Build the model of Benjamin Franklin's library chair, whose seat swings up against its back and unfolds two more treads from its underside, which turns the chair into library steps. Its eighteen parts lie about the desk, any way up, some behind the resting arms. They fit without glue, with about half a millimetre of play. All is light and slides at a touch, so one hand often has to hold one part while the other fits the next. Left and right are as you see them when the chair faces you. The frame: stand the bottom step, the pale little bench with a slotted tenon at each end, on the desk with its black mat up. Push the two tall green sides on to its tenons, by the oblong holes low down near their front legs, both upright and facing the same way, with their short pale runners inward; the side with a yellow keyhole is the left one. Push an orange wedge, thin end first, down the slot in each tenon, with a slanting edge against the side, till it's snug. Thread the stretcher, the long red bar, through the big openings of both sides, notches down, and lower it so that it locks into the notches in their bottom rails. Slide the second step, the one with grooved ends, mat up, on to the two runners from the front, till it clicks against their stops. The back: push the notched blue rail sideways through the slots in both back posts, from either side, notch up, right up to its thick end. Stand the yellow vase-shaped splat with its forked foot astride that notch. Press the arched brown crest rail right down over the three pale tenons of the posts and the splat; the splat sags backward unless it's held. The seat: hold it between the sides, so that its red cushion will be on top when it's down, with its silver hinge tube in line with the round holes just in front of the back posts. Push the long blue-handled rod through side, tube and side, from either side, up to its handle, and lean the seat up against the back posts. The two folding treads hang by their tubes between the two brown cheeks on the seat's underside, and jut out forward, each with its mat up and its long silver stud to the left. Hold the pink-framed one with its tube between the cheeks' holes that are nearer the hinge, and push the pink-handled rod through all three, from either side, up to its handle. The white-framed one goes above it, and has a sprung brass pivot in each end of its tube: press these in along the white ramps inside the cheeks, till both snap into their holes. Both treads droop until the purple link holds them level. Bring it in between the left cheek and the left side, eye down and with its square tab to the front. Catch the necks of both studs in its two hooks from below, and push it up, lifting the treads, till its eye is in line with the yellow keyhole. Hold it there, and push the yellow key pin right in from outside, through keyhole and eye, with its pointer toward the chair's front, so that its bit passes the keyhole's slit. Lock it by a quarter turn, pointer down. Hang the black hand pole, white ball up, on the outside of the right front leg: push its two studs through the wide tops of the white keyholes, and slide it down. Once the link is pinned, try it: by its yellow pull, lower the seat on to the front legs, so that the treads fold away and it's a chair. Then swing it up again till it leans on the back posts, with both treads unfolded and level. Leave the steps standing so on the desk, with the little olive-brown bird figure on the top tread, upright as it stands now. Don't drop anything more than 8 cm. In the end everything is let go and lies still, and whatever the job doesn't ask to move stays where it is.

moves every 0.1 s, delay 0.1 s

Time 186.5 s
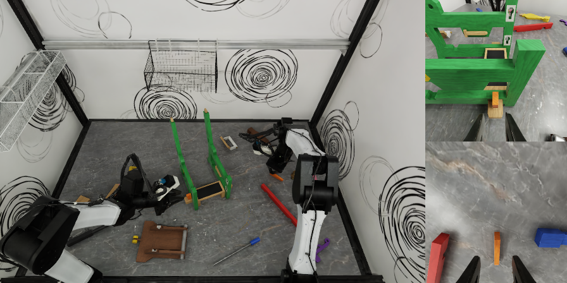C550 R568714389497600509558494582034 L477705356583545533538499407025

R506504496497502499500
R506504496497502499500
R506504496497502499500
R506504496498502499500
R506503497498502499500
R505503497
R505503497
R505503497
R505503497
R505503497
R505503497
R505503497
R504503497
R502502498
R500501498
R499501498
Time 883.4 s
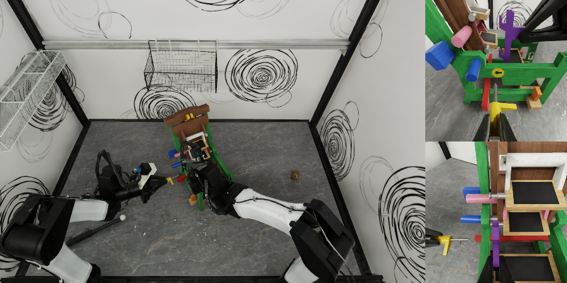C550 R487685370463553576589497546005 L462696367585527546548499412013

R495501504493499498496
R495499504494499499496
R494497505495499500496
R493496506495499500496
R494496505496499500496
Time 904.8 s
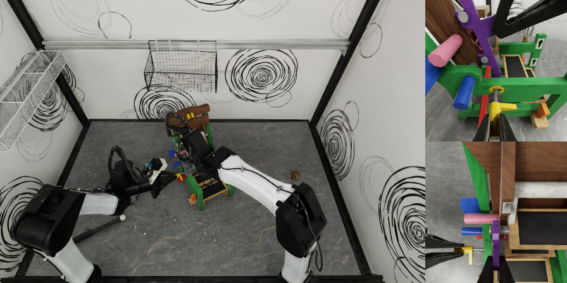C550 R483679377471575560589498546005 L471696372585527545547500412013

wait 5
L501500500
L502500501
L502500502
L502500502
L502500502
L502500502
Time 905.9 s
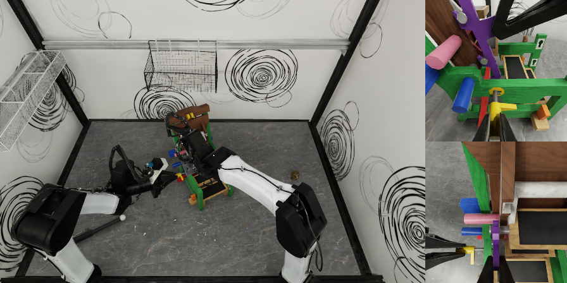C550 R483679377471574560589498546005 L471696372585527545547500412013

L502500502
L502500502
L502500502
L502500503
L502500503
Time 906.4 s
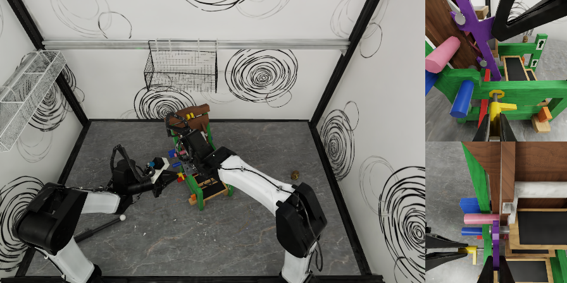C550 R483679377471574560589498546005 L472696373585527545546500411013

L502500503
L502500502
L502500502
L502500502
L502500503
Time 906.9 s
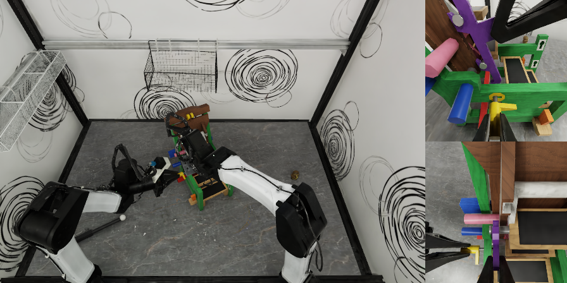C550 R483679377471574560589498546005 L473696373585527545546501411013

L502500503
L503500503
L503500503
L503500503
L503500503
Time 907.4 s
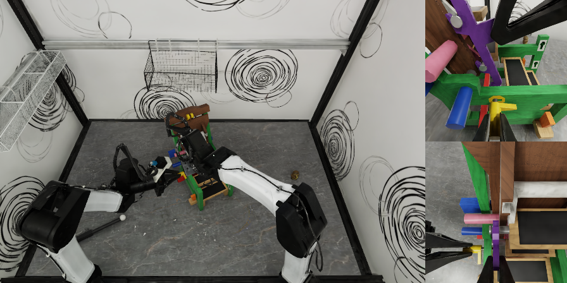C550 R483679377471575560589498546005 L474696374585527544546501411013

L503500503
L503500503
L502501503
L501500502
hold
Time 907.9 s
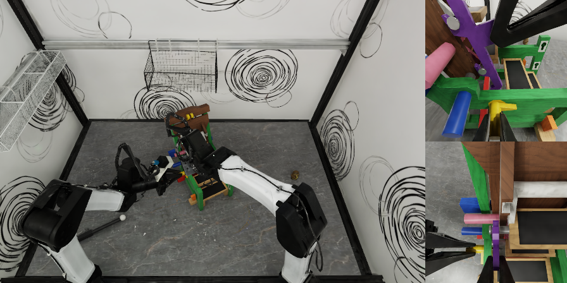C550 R483679377471575560589498546005 L475696374585527544546501411013

hold
hold
hold
hold
L500499501504498501490
L500498501508499503490
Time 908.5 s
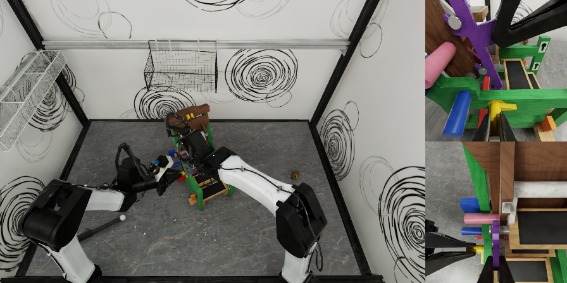C550 R483679377471575560589498546005 L476696374585527544546500411013

L499498502513499505490
L498498502517499508490
L498498501520499509490
L498497501522498510490
L498497501522498511490
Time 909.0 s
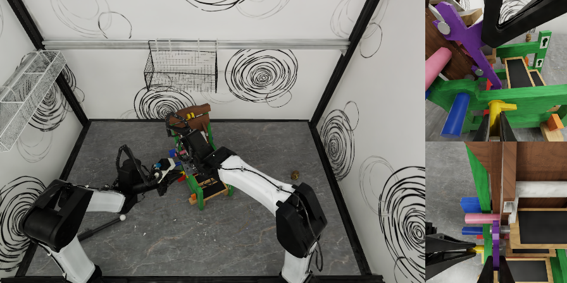C550 R484679377471574560589497545005 L476696375584527548546513412013

L498497501523498511490
L497496501522499511490
L497496501522499511490
L497496501522499511490
L497496501523498511490
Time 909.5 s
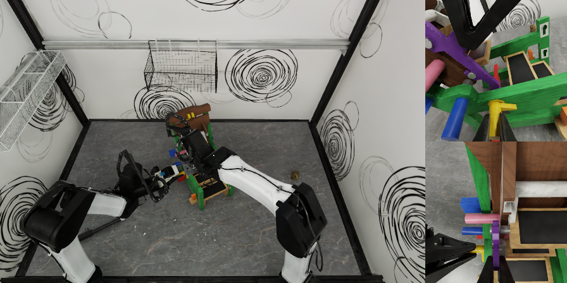C550 R484679377472574561589497545005 L476696374581525553543537418013

L497495500523498511490
L497495500523499510490
L497495501523499510490
L497495501523499510490
L498494500523499510490
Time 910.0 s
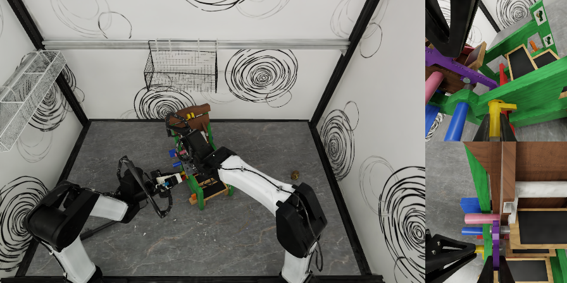C550 R484679377472574561589497545005 L476696374578522559537560429013

L498494500522499510490
L498494500522499510490
L498493500522499510490
L498493500523499510490
L498493499523499510490
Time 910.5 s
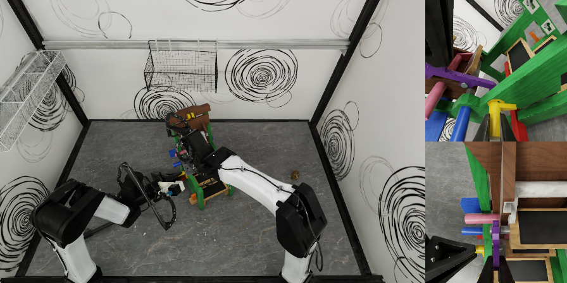C550 R484679377472574561589497545005 L476697374576517563529578444013

L498493499523499510490
L498493499523499510490
L498493499523499510490
L498492499522499510490
L498492499522499510490
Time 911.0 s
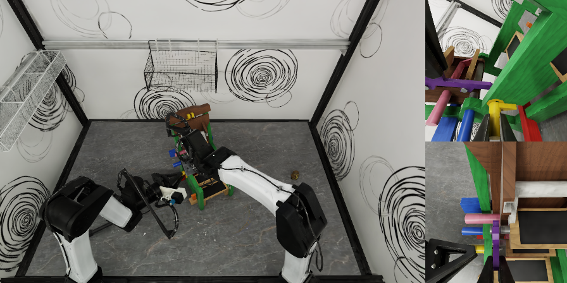C550 R484679377472574561589497545005 L476697374574511566519591464013

L498492498522499510490
L498493498522499510490
L498495498521499510490
L498497498519500510490
L498499497517500510490
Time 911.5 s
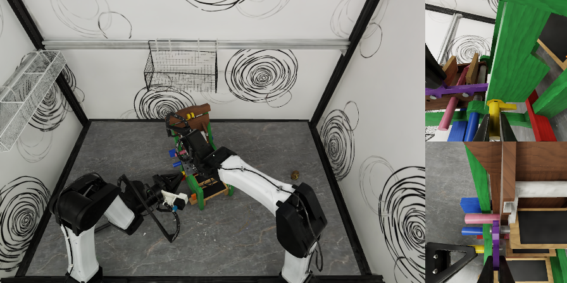C550 R484679377472574561589497545005 L477697374573506568507598484013

L498500498514500510490
L498501497511500509490
L498501497507500507490
L498501497505500505490
L498501498503500504490
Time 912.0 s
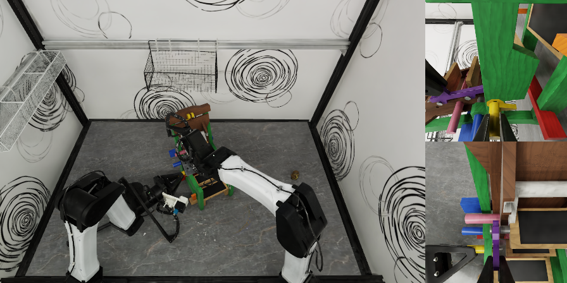C550 R484679377472574560589497545005 L477697374573503568498600498013

L498501497502500503490
L498501498
L498501498
L498501497
L498501497
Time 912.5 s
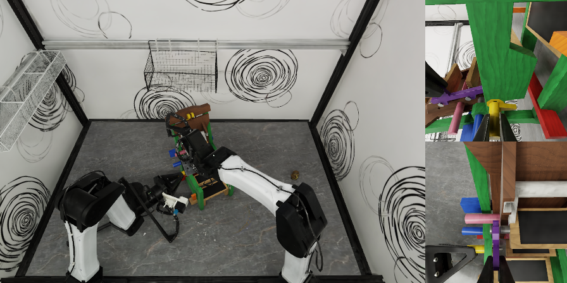C550 R484679377471574560589498545005 L477697374573503569497600499013

L498501497
L498501497
L498501497
L499501498
L499501498
L499501498
L499501498
L499501498
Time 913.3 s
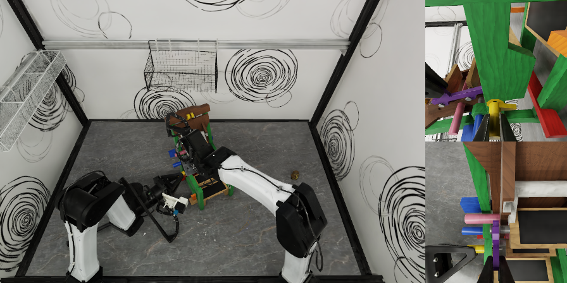C550 R484679377471575560589498545005 L476697373573503569496600500013

L499501498
L499501498
L500501498
L501501498
L501501498
hold
L500500500
L499498501500500500490
R500500501500500499516 L500498501500500500517
R500500501500500499516 L501499500501500500517
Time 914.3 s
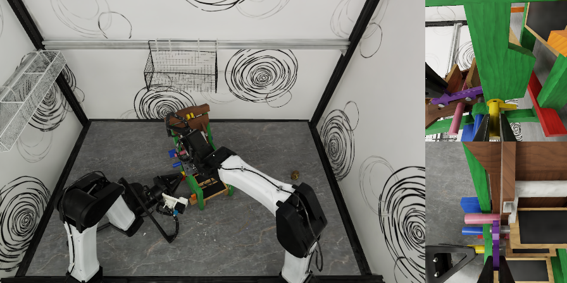C550 R483679377471575560589498546006 L476697373572503569495600500014

R500500501500500500512 L501498500501501500515
R499498502 L501493502503500499500
R498498502 L501492503503500498500
R498498502 L502491502503500498500
R498498502 L501491503503500498500
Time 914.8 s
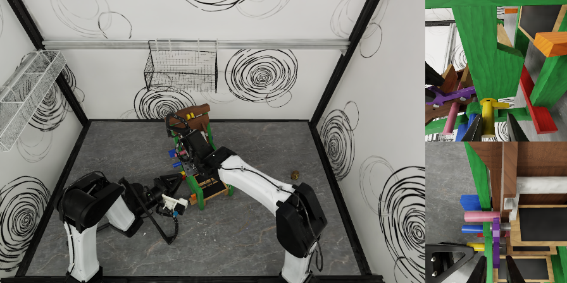C550 R484680376471576559589498546020 L476699373572506569494600497029

R499498502 L501491503503500498500
R498498502 L501490503504500498500
R499498502 L502491502504501498500
R499498502 L502491502504501498500
R499498503 L502490502504501498500
R498498502 L502490502504500498500
R498498502 L502490502504500498500
R498498502 L502491503503500498500
R499498502 L501490503504500498500
R499498502 L501490503504500498500
R499498502 L501490503503500498500
R498498502 L501490503503501498500
R498498502 L501490503504501498500
R499498502 L502490502504501498500
R499498503 L502491502504500498500
R499498502 L502490502504500498500
R498498502 L502490503504500498500
R498498502 L501490503504500498500
R499498502 L501490503504500498500
R499498502 L501490503504501498500
R499498502 L502490503504501498500
R498498502 L502490502504501498500
R498498502 L502490503504500498500
R499498502 L502490503503500498500
R502491497 L496491502501500497500
R505484491 L490492502498500496500
R506473493504501504500 L486493502495499495500
R508463498507502507500 L484493504492498494500
R507456510512503512500 L485494504490499494500
R506454521515504516500 L486495503489499493500
R506454531520503516528 L487495501488500492500
